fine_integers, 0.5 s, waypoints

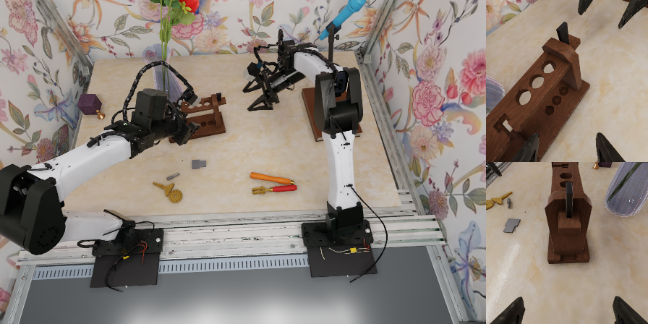R 432 -69 116, -13 85 -51, 99 15 -1, 77. L 320 113 152, 62 -45 -64, -68 -71 -16, 53. Camera -191 -34 829, 47 -1 -88, -4 -100 -1
43209,-6856,11557,-14500,-16752,-8201,7697,31963,11339,15244,24599,-10993,12340,5350

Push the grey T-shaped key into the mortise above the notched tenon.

43206,-6857,11557,-14500,-16755,-8201,7764,28359,12686,12295,21729,-14726,9817,5446
